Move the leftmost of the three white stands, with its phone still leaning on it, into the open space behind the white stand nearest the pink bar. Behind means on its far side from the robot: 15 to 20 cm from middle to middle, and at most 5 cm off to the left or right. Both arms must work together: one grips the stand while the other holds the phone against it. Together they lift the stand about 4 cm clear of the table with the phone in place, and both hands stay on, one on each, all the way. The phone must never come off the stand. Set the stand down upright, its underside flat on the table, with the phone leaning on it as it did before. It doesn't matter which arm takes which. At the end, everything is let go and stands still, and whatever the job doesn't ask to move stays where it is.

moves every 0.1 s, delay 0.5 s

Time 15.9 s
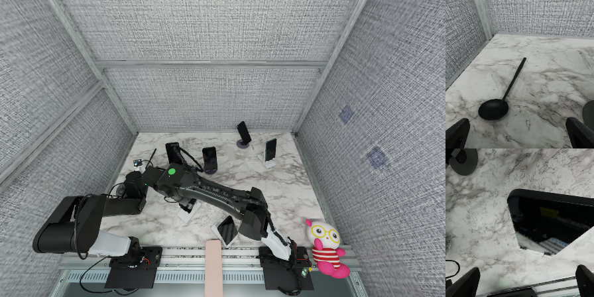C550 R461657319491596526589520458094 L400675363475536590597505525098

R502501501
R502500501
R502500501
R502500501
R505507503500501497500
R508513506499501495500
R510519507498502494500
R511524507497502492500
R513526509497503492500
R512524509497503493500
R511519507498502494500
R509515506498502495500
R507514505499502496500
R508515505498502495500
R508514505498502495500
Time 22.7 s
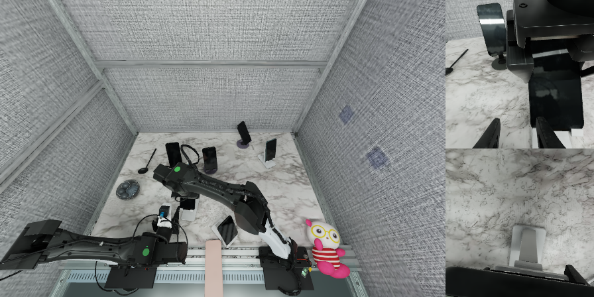C550 R463669327494597523600506502072 L450668310507529596599506491037

R502502494497500500522 L515518480491507498520
R502501494497500500522 L514526484488505496520
R502500495497500500516 L512524488490503496511
R499498496 L506525500491499494508
R498498496 L502524510493496493507
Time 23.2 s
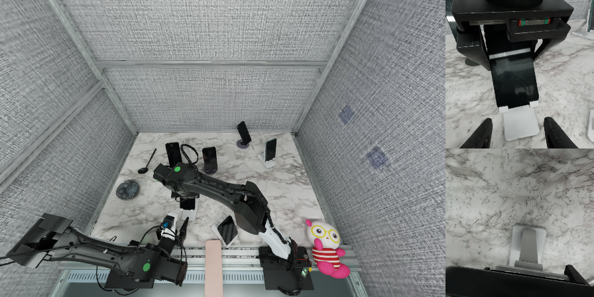C550 R463669327493597523600506505072 L459669301525532592596502473053

R498498496498500502500 L499520513495495494500
R497498497498500503500 L499513514497495495500
R497498497498500503500 L499508514499496496500
R497498497498500503500 L495507515500496498500
R496497497498500503500 L494506513501497499500
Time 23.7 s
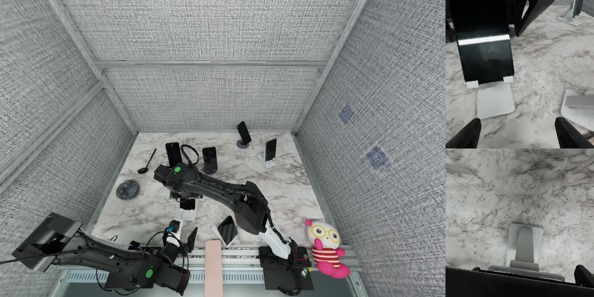C550 R464670326495597522600504505092 L465678296532542585595487471079

R496496497498500503500 L495503508
R496496497499500503500 L495503507502499501500
R496496498499500503500 L494504508501499502500
R496496498499500503500 L493506510501498502500
R496496498499500503500 L493505508501499503500
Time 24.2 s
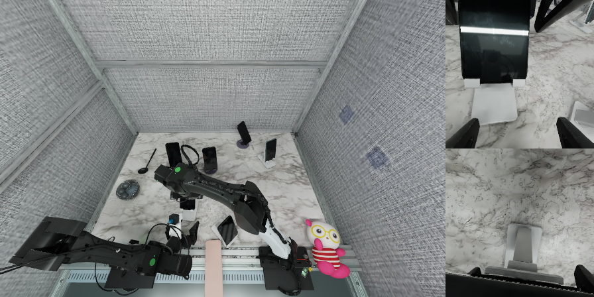C550 R464671326496598522600503505092 L465682302530543585595476479079

R496496498499500503500 L494502504502499503500
R496496498499500503500 L493500502503499504500
R496496498 L492500502503499505500
R497496499 L492500503503499505500
R498496499 L492500503503498505500
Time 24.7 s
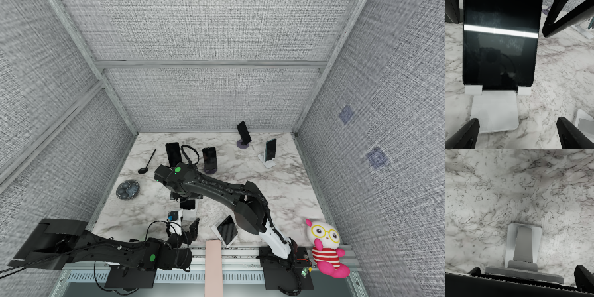C550 R464671326496598522600503505092 L465683304530543585594471481079

R498496499 L492500503503498505500
R499496500 L492501502503499505500
R500496500 L492500503503498505500
R500496500 L492500503503498505500
R500496500 L492500503503498505500
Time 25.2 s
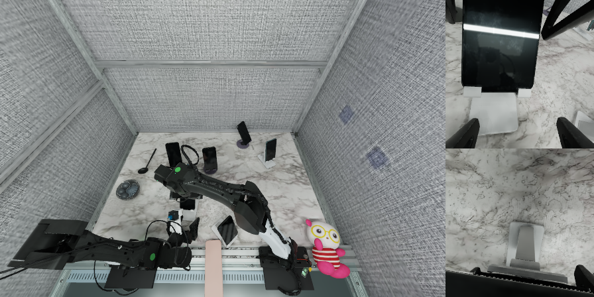C550 R463671325494598520600505505092 L465683305530543585594471481079

R500496500 L492500503503499505500
R500496500 L492500503503498505500
R500496500 L493500503503499504500
R500496500 L493500502503499504500
R500496500 L493500502503499504500
R500496500 L493500502503499504500
R500497500 L493500503503498504500
R500497500 L493500503503498504500
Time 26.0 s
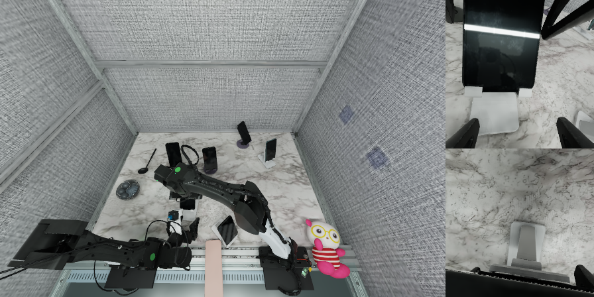C550 R463671325494598520600505505092 L465683305530543585594472481079

R500497500 L493500503503498504500
L493499503503498504500
L493499503503498504500
L494498503503498503500
L495498503503499502500
L496498503503499502500
L496498503503499501500
L496498502503499501500
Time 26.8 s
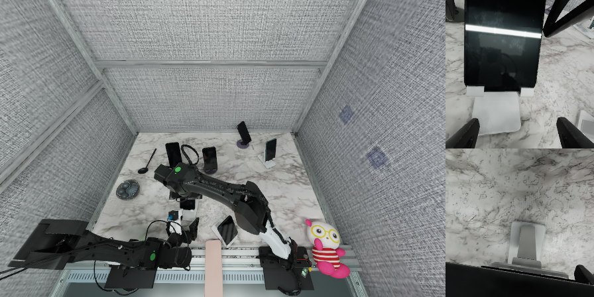C550 R463670325493598520600506505092 L464683305529543585595473481079

L496498502503499502500
L496498502503499502500
L495498503503499502500
R499500502 L493505508503496507500
R498501505 L491511513503493512500
R498501506500501500500 L492516516503491516500
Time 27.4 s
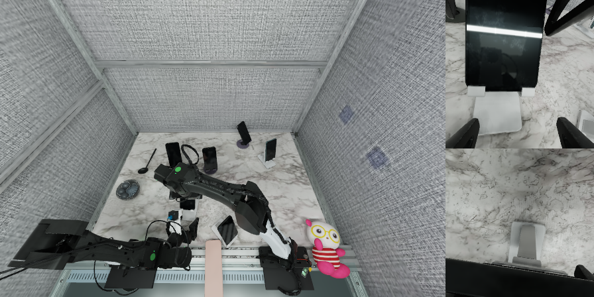C550 R463670325493598520600506505092 L464683305529543585595473481079

R498501507 L496512515502492513500
R498502506 L498507512502494510500
R499504505 L497505510502495508500
R499506503 L497505508502496508500
R500507503 L497506507502496508500
R500508503 L496505507502496507500
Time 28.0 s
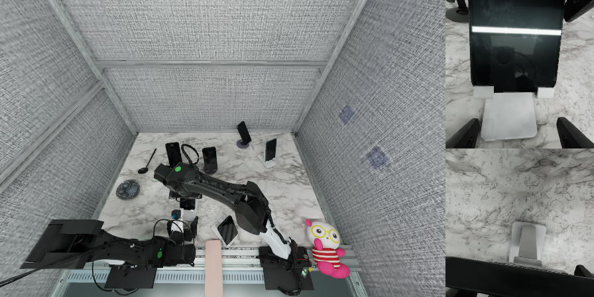C550 R463669326492597521600507505092 L462689308517546587598487488079

R500508503 L496503506502497506500
R500508503 L495502506502497506500
R500508503 L496503506502497506500
R500508503 L496503506502497506500
R500508502 L496501504502498505500
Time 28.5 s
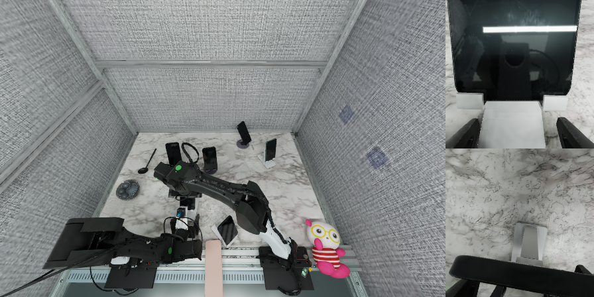C550 R462668327491597521600508505092 L462692311509548587600495493079

R500509501 L495499503502499503500
R501509500 L496497503503499503500
R500507500 L496497503503499503500
R500506500 L496498503503499503500
R500506500 L496497503503499503500
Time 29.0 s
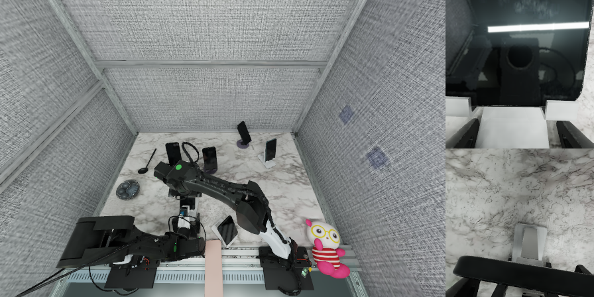C550 R462668327491597522600508504092 L462694312505548587600499496079

R500507500 L496497503503499503500
R500507500 L496497503503499503500
R500507500 L496497503503499503500
R500506500 L496497503503499503500
R500504500 L496497503503499503500
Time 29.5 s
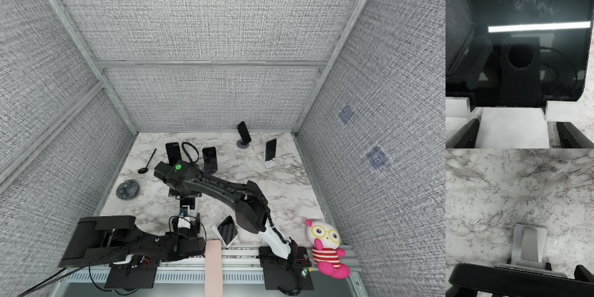C550 R462668327492597521600507504092 L462694312504548587600499496079

L496497503502499503500
L496498502502499502500
L497498501
L497498501
L497499501
L498499501
L498499501
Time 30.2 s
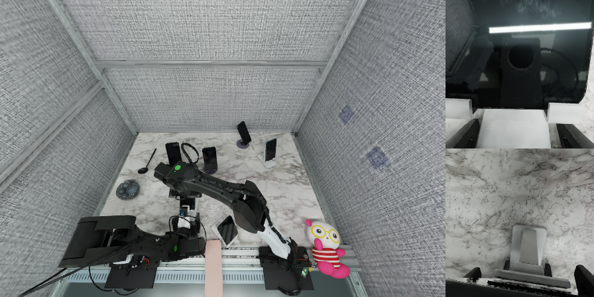C550 R463670327493598521600506504092 L462694312504548588600499496079

L498499501
L498499501
L498499501
L498499501
L498499500
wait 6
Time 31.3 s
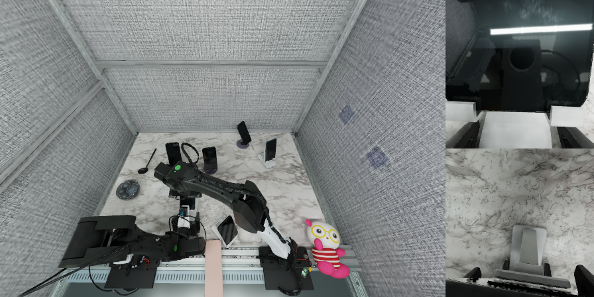C550 R463670327493598521600506504092 L461694313503547588600500497079

hold
hold
R499500500 L500504500500500502500
R498500500501500501500 L499508500500500504500
R498500500501500501465 L499508500500500504473
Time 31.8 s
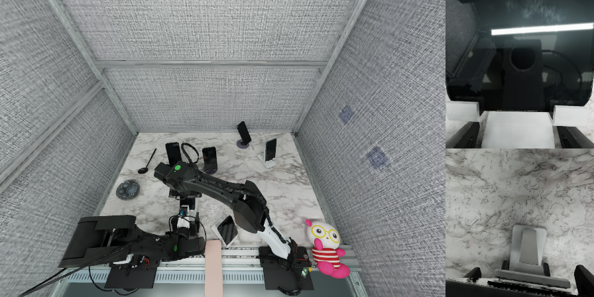C550 R463670327493598521600506504092 L461694313502547588600501497079

R498500499500500501465 L499507500499500503473
R500501499500500500481 L498507499498500503485
R499501498500500500487 L498508498497501504486
R501503497499499499460 L498501499499501502460
R503505494498499498460 L498495500500501500460
R505505493497499497460 L498488502503500499460
R507505492496499496490 L499482503505499499490
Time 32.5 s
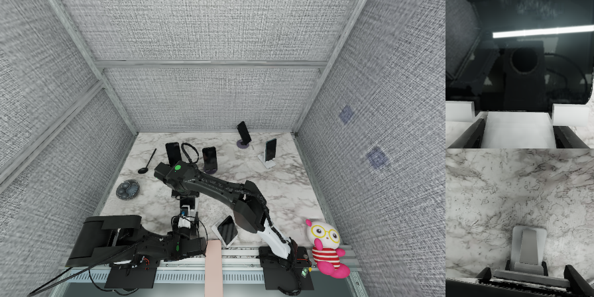C550 R462670327493598521600506504071 L461694313501545589600503498067

R507499492496499495490 L499474505507499499490
R509494492497499494490 L500466506509499499490
R511485493497499494490 L503460507509499499490
R512480494497499495490 L505457507508499500490
R515483498498500496490 L514459509508499497490
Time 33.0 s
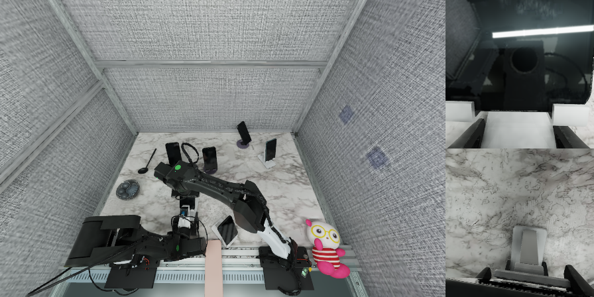C550 R462670328493598520600507504071 L461694313501546589600503498067

R515488501499501498490 L522463511508500495490
R519494504499503499490 L528469512507501494490
R522495505500504500490 L534470512507503493490
R530497507501508500490 L541472514507506492490
R535500509502511500490 L545474517507509492490
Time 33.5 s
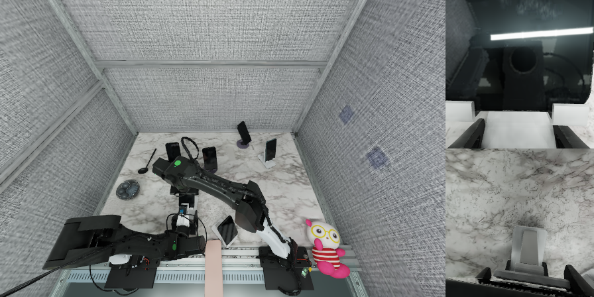C550 R463662328492598520600507503071 L462686313502546589600503497067

R538502510502514499490 L547474519507512491490
R540502511501516498490 L548471519507515489490
R538502508501517497490 L546469518508517488490
R536503506501518496490 L543468517508518487490
R532504503501518496490 L539467517509519486490
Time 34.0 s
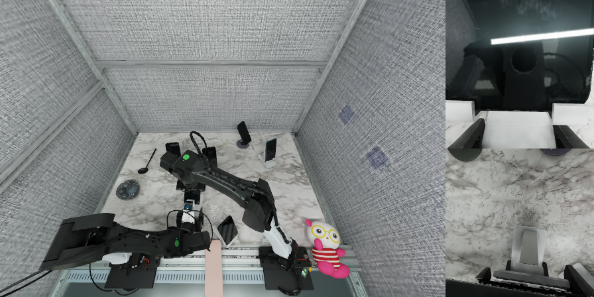C550 R472659330493598520600508496071 L470683316507546588600503491067

R531504503500518495490 L539465516509519485490
R530503501500517495490 L538462516510520484490
R530503500500517495490 L539459516510520483490
R529502498500518495490 L539456515511521483490
R528502498499518495490 L539453515512521482490
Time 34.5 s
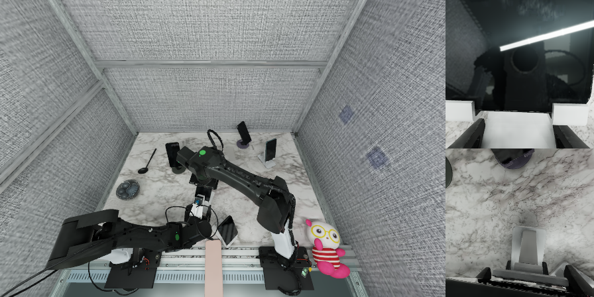C550 R485659335497598521597508476071 L479683321523548585596504472067

R527502497499518495490 L539451515513522481490
R527502497499518496490 L540448515513523481490
R527502497499518496490 L541446516514523481490
R527500497499517497490 L542443517515523480490
R526500500499515498490 L545442518516522480490
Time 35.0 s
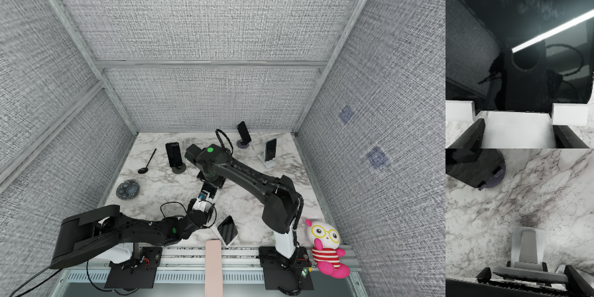C550 R492659337501598521591508458071 L484683324538549579589504455067

R522499498499511498490 L542441515515517479490
R521497500500509499490 L543438516516516479490
R515496497501506498490 L538438513515513479490
R515499499501504499490 L540440514515511478490
R515502500 L542442514515508477490
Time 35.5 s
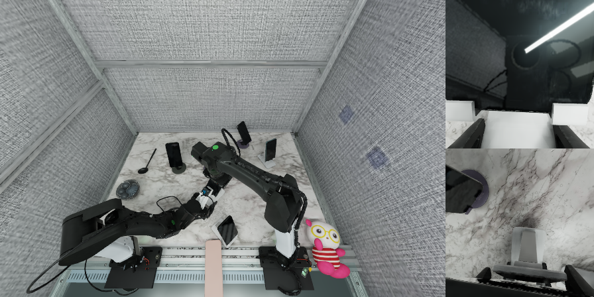C550 R499660340506598521580508441071 L487684329552550569578504438067

R514508499 L540447514515506477490
R511510499 L536450514515505477490
R506514497 L531455513515504477490
R504518495 L529458512515504477490
R504518494 L528459511515504477490
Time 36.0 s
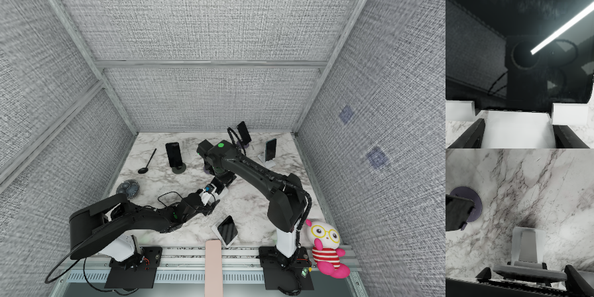C550 R504661342508598520574508433071 L492685332559551563572503430067

R504516494 L528458511515504477490
R505511493500499498490 L526458510514504478490
R505510493 L523462508512504480490
R506508492498499497490 L518469505509504485490
R507506491497500497490 L514477502506504489490
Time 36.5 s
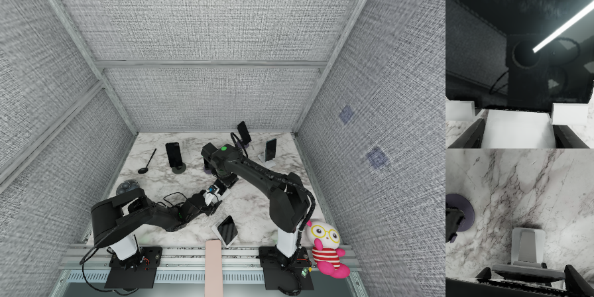C550 R506669343508598520573508432071 L494692333559552563571504430067

R506506492498500497490 L510486498504505493490
R505505493498500497490 L507495496502505496490
R505505494499500498490 L506498495501505496490
R505505495 L506502494501505497490
R506503494499500497529 L505501494500505498519
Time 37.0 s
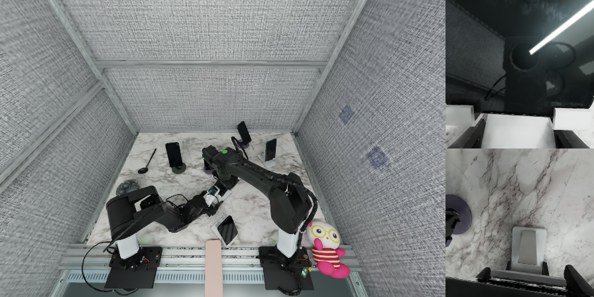C550 R507670343508597522573509433071 L495694334560548564572503430067

R506501493499500497529 L504500493500505499519
R505501492499500497525 L503499493499505499517
R505500493 L503499493499505499500
R503495491500500499500 L502494491500505498500
R501490490501499500500 L501490489500505497500
R496481486503497502500 L497482487501505496500
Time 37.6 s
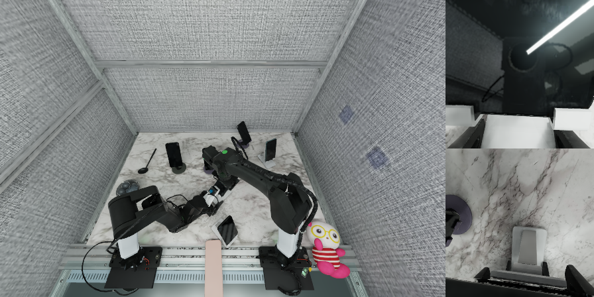C550 R507670343508597522574509433097 L495694334560548564572503430084

R492472482505495504500 L496473486503506494500
R489465480507494506500 L497465485504506491500
R489462480508494507500 L499460486506506489500
R491468483506495506500 L501463487506506489500
R493474485505496505500 L502467488505506490500
R497483490503498503500 L505475490504506491500
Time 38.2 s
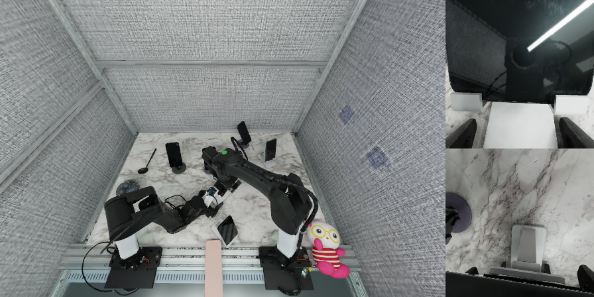C550 R506669342507597523575510434098 L493694332560549564572503430084

R499487493503499502500 L507481492503506493500
R501490495 L509485493503506494500
R501490495 L509486493503506494500
R501490495 L509485493503506493500
R501490495 L509485493503506493500
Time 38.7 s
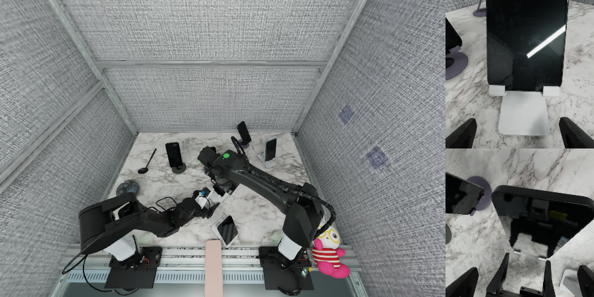C550 R501658337497595530578521441098 L489684329562543565572502430084

R501490495 L509485493503506493500
R501491495 L510485493503506493500
R502492496 L510485494503506493500
R503496498 L510484495503505493500
R503500499 L510484496503505493500
R503501499 L509484496503505493500
R502501500 L510484496503505493500
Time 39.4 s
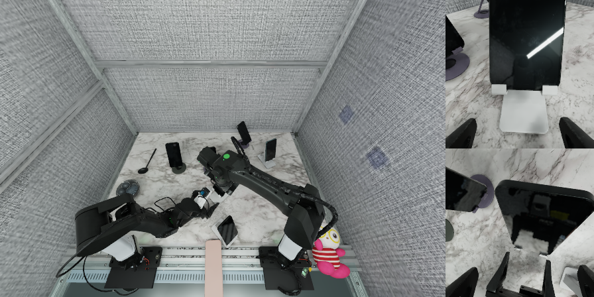C550 R500657336495595531578523442098 L488684329562543565572502430084

R502501500 L510484496503505493500
R502501500 L509484496503505493500
R502501500 L509484496503505493500
R502501500 L509484496503505493500
R502501500 L509484496503505493500
R502501500 L509484496503505493500
L508485497503504494500
L507487498503503495500
L504492499502501497500
L503496499
L502497499
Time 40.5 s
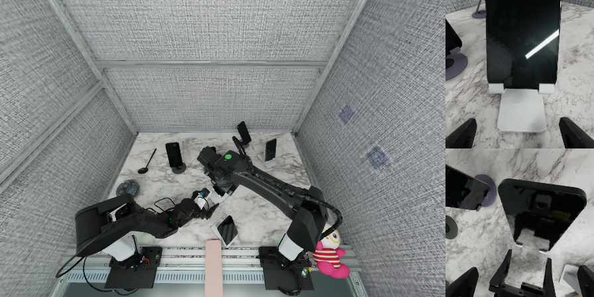C550 R501656335495595532578524442098 L489684328564542564570501429084

L501498500
hold
hold
hold
hold
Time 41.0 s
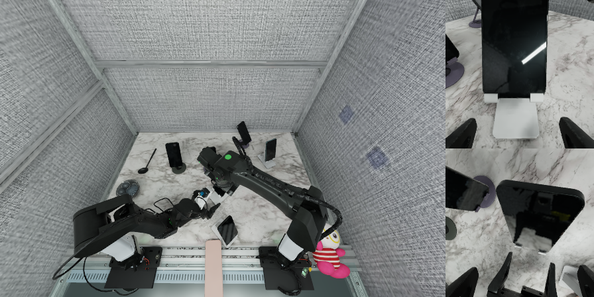C550 R501656335496595532578523442098 L491681328567538563569500427084

hold
hold
hold
hold
hold
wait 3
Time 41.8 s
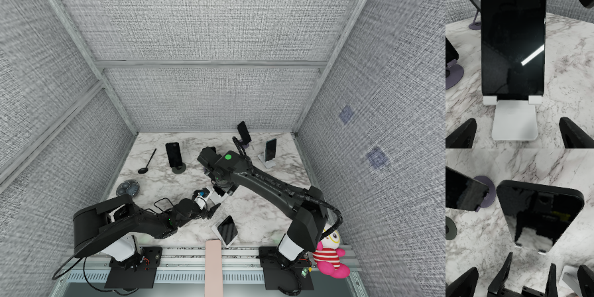C550 R501656335496595532578523442098 L491680328568537564568500427084

done
